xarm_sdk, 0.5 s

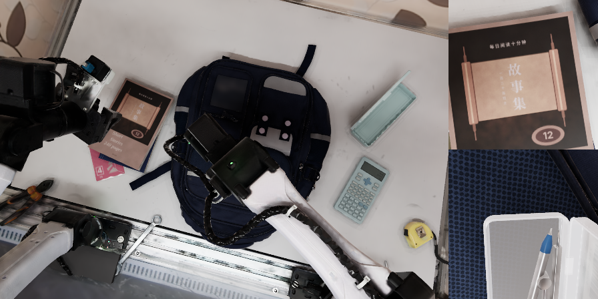R 232 -5 113, 17 1 -98, 83 -54 14, 26. L 270 286 169, 46 -17 -87, -34 -94 1, 53. Camera 154 1 749, 16 4 -99, 24 -97 0
right.set_servo_cartesian([232.1, -4.8, 112.6, 172.0, -5.9, 57.8])
right.set_gripper_position(240)
left.set_servo_cartesian([270.0, 285.7, 168.6, 179.6, -29.2, -19.8])
left.set_gripper_position(487)

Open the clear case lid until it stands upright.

right.set_servo_cartesian([231.6, -13.2, 106.0, 171.4, -4.3, 57.7])
right.set_gripper_position(242)
left.set_servo_cartesian([269.8, 285.7, 168.4, 179.6, -29.2, -19.8])
left.set_gripper_position(490)
